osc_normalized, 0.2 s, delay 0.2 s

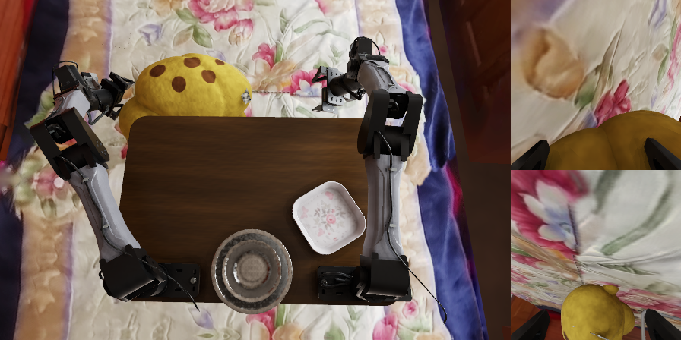R 558 -178 305, 18 52 -83, -98 -1 -22, 92. L 568 452 280, 58 -31 -75, 56 -51 65, 92. Camera 52 1 1187, 27 1 -96, 2 -100 -1

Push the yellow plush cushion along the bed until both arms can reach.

[0.000, 0.000, 0.000, -0.001, -0.003, 0.004, -1.00, 0.025, -0.090, 0.005, 0.010, -0.016, -0.044, -1.00]
